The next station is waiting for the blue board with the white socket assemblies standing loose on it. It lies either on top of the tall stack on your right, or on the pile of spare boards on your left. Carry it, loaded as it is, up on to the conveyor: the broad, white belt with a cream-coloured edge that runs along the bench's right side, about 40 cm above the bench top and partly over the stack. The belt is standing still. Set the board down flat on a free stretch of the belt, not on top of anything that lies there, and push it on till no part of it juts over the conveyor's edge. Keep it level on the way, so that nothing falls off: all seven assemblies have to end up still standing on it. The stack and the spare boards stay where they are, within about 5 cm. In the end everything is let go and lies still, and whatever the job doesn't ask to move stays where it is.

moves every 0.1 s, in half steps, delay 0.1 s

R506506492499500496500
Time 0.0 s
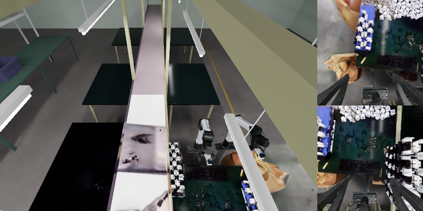C545 R605817394503591458400501496095 L708813402503588452400499494095

R514514485499500490500
R532530466496500477490
R545542451493502466490
R544534453493502468494
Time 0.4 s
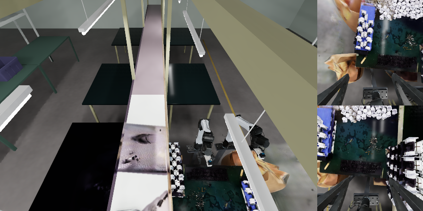C545 R607820391506590458400505496088 L708813402503588452400499494095

R551532446491500466491
R560528441487500461492
R560530447489500461500
R564534443489498458492
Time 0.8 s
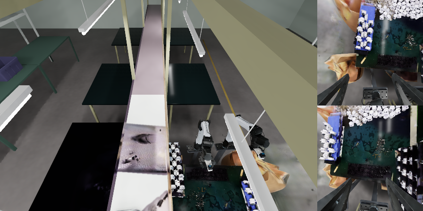C545 R613829384521587456403522497077 L708813402503588452400499494095

R568532439490498456492
R564528445489496458495
R568530444491496457491
R570528443491494457492
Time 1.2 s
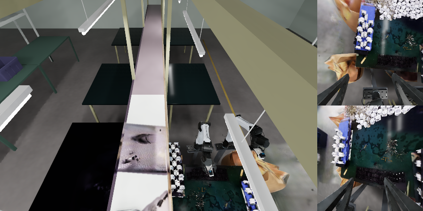C545 R620835378535582454407537497067 L708813402503588452400499494095

R566526448491494460500
R569528448494492457492
R573528450494492457492
R571524453495492459495
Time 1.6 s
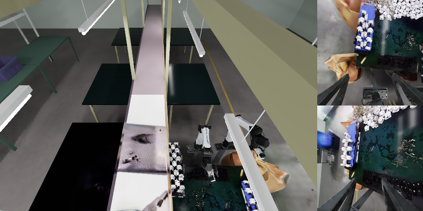C545 R629844370551573454417555496054 L708813402503588452400499494095

R575528454495490459492
R575528454495490456492
R572526457495490459495
R575528457497488457491
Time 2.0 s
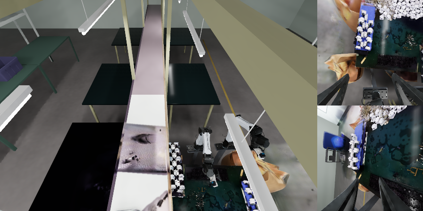C545 R638852364564563457428569495046 L708813402503588452400499494095

R577526457497486457492
R576524462498486459500
R578528465498484459493
R580526466499484460493
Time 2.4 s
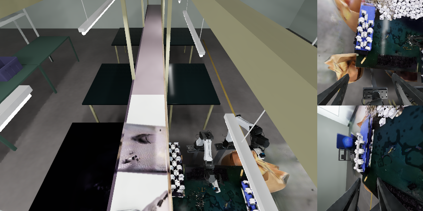C545 R647860358576552461442581494035 L708813402503588452400499494095

R578526467499484460500
R578528470501482462500
R580526469501482462500
R581524468499482460500
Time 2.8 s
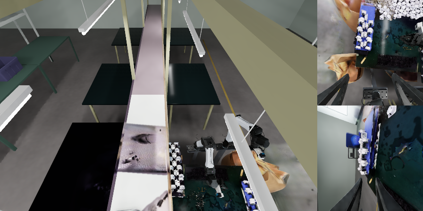C545 R657868355585542467454589495032 L708813402503588452400499494095

R583518463498480462500
R583514463496480463500
R581512465496478463500
R559498476496484471500
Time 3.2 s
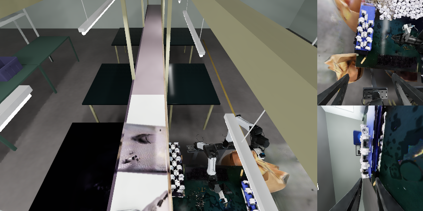C545 R669879349593527475471596496032 L708813402503588452400499494095

R559502482497482473500
R565508482499482474500
R575520476499480472500
R561520491503482479500
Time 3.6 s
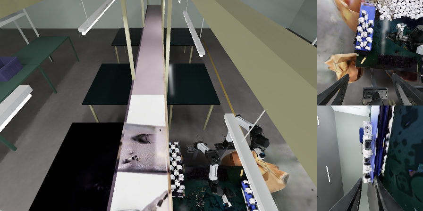C545 R678883344597516481483598496032 L708813402503588452400499494095

R554518497504482480500
R547506495501484483500
R545504487498486483500
R543512497501486486500
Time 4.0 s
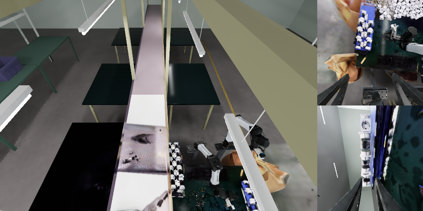C545 R684888343599509487491600498032 L708813402503588452400499494095

R538514503502488487500
R532510503502490490500
R525506501500490492500
R523504501499492493500
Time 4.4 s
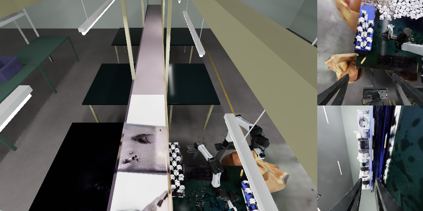C545 R688891342599504491496600500032 L708813402503588452400499494095

R523506501499492493500
R524510503499492493500
R525512504500492494500
R519510507499492496500
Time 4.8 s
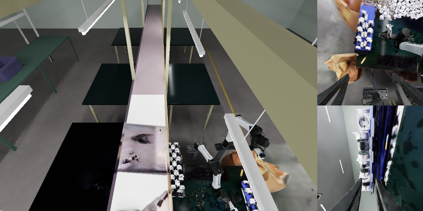C545 R691892341600501493499600500032 L708813402503588452400499494095

R515504508499494499500
R511500506
R511500506
R511500506
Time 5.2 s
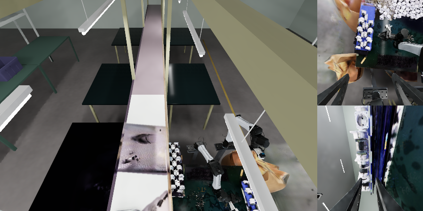C545 R692892341600500494500600501032 L708813402503588452400499494095

R511500506
R508500506
R505502503
R501504501
R500504500
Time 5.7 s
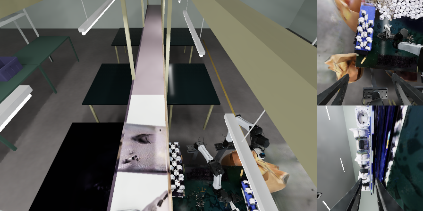C545 R693892341600500496500600500032 L708813402503588452400499494095

hold
hold
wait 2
R510504499499500499494
R521508500500500500494
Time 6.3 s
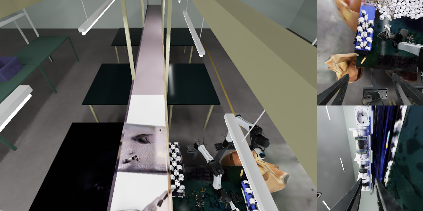C545 R693892342600500496500600500030 L708813402503588452400499494095

R534512499501500499492
R543512499503502500494
R543508497
R537504493506504500500
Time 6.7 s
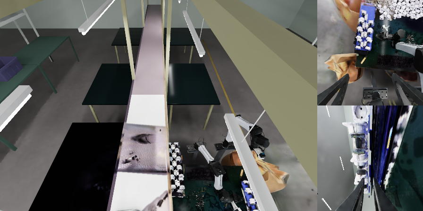C545 R699894343600499498501600498021 L708813402503588452400499494095

R522502488506506500500
R518502487506506500500
R515504487507506502500
R512506489507504502500
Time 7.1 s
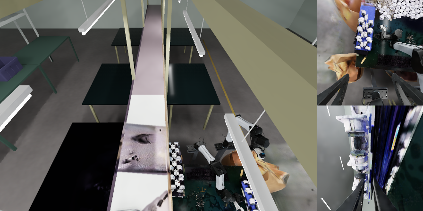C545 R703893343600499498501600496021 L708813402503588452400499494095

R515506492507504502500
R516506494507504502500
R515508492507504502500
R515506492507504502500
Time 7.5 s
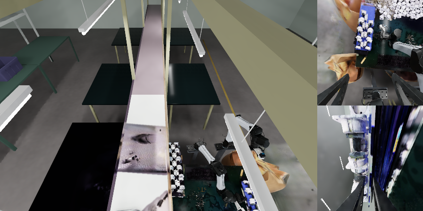C545 R705893342600499498501600497021 L708813402503588452400499494095

R515506492507504502500
R509506492507504502500
R506506492507504502500
R502506493507504502500
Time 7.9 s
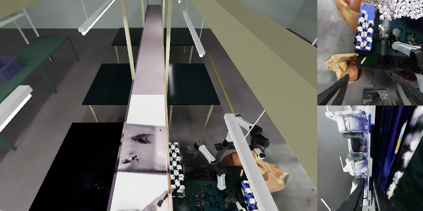C545 R707893342600499498501600497021 L708813402503588452400499494095

R500506492507504502500
R502506493506504500500
R502506493504504502500
R500504494504504502500
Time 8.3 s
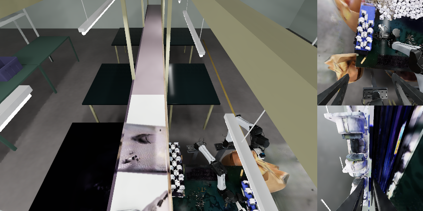C545 R707894342600499498501600498021 L708813402503588452400499494095

hold
hold
hold
hold
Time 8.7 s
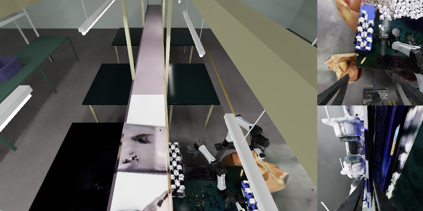C545 R707895341600500496500600500021 L708813402503588452400499494095

hold
R501496501500500500491
R504498502500500500491
R504498502500500500483
R501498501500500500487
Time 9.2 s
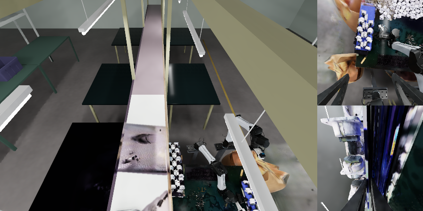C545 R707894341600500496500600499008 L708813402503588452400499494095

hold
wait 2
R499496501
R497490500
R489474499500504500497
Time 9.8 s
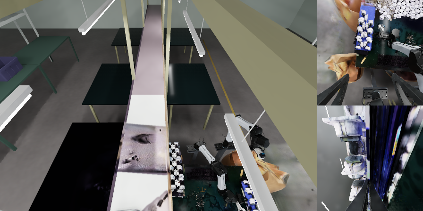C545 R707894341600499496501600500004 L708813402503588452400499494095

R480458499500508500497
R465440494500518500497
R450422483499528499497
R435404472497542497497
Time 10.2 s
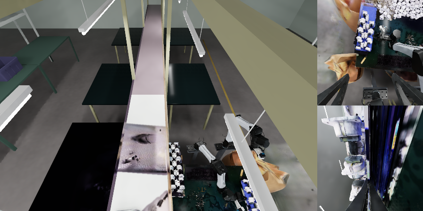C545 R705893344600502492498600501004 L708813402503588452400499494095

R424388461495552494497
R411370448492562494497
R428384444488550492497
R428370444482550489497
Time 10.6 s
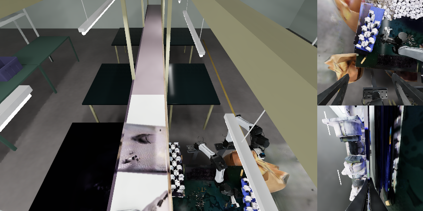C545 R695887345595509469493599509004 L708813402503588452400499494095

R426354448478552490497
R445362463477538489497
R467360463470524487497
R458340457463530485497
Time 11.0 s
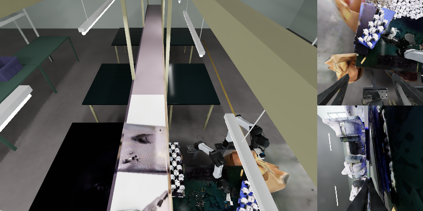C545 R687884343587515453492598516004 L708813402503588452400499494095

R464358465467524487497
R444334470465534488497
R456340467464526487497
R466356468464520487497
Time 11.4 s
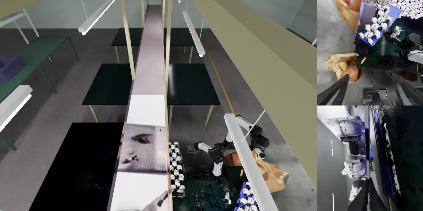C545 R682878341580516442491598516004 L708813402503588452400499494095

R454340466464528487497
R460360474467522487497
R440330476467534490497
R453334469464526487497
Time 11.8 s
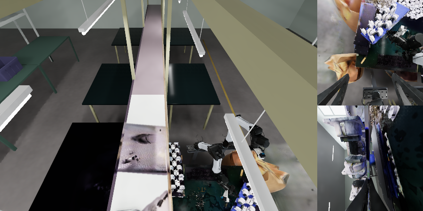C545 R677871340572518433491598516004 L708813402503588452400499494095

R463350474464520487497
R451338472462528488497
R459360478468524488497
R439332480467534490497
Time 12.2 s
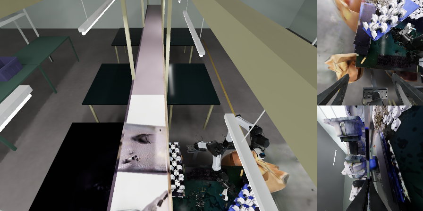C545 R672864339564519425491598517004 L708813402503588452400499494095

R450334478462528488497
R460350479464520487497
R447338480464528487497
R454358482468524488497
